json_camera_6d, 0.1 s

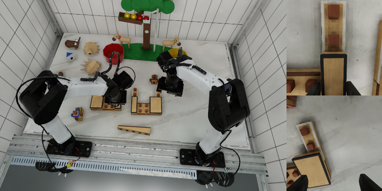R 126 -13 863, 1 41 91, 97 22 -10, 71. L -131 26 913, 1 23 97, 100 2 -1, 37. Camera 847, 1 -48 -88
{"right": {"position": [0.126, -0.013, 0.863], "rotation": [0.240, -0.886, 0.396, 0.971, 0.217, -0.103], "gripper": 0.071}, "left": {"position": [-0.131, 0.026, 0.913], "rotation": [0.019, -0.972, 0.234, 1.000, 0.017, -0.010], "gripper": 0.037}}

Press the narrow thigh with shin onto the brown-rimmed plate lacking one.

{"right": {"position": [0.092, -0.050, 0.915], "rotation": [0.125, -0.990, 0.063, 0.991, 0.122, -0.055], "gripper": 0.078}, "left": {"position": [-0.130, 0.026, 0.912], "rotation": [0.027, -0.970, 0.242, 1.000, 0.023, -0.022], "gripper": 0.046}}
